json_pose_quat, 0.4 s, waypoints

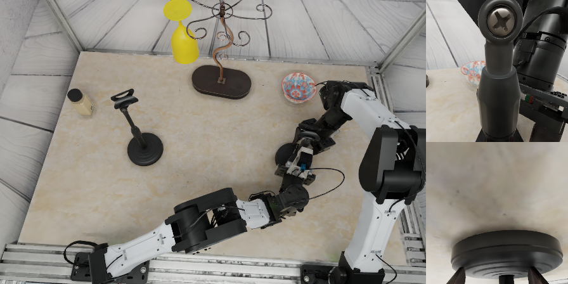R 371 -231 34, -26 36 -90, -85 -53 3, 56. L 342 -209 94, 96 -29 2, -30 -95 3, 16. Camera 15 41 829, 42 1 -91, 5 -100 1
{"right": {"position": [0.371, -0.231, 0.034], "rotation": [0.097, -0.851, 0.474, 0.206], "gripper": 0.056}, "left": {"position": [0.342, -0.209, 0.094], "rotation": [0.119, 0.694, -0.092, 0.705], "gripper": 0.016}}

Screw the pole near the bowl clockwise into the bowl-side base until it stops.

{"right": {"position": [0.373, -0.243, 0.006], "rotation": [0.070, -0.858, 0.472, 0.189]}, "left": {"position": [0.340, -0.205, 0.081], "rotation": [0.047, 0.711, -0.056, 0.699], "gripper": 0.000}}
